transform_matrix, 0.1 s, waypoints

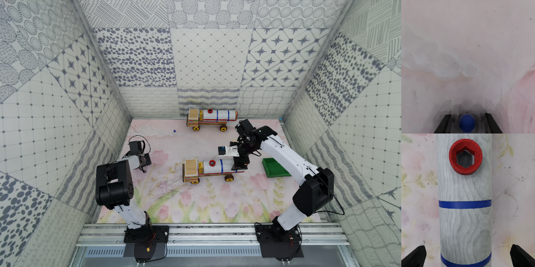R 290 -103 182, 5 37 -93, 100 4 7, 87. L 380 401 16, 47 17 -87, 35 -94 1, 34. Camera -112 59 894, 63 -1 -78, -1 -100 0
right matrix: -0.065 0.997 0.047 0.290 0.927 0.043 0.373 -0.103 0.369 0.068 -0.927 0.182; gripper: 0.087
left matrix: 0.812 0.348 0.469 0.380 0.304 -0.937 0.169 0.401 0.499 0.006 -0.867 0.016; gripper: 0.034

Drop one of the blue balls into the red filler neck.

right matrix: -0.067 0.996 0.050 0.291 0.927 0.044 0.373 -0.102 0.370 0.071 -0.926 0.182
left matrix: 0.814 0.340 0.472 0.379 0.294 -0.940 0.170 0.400 0.502 0.000 -0.865 0.015; gripper: 0.000
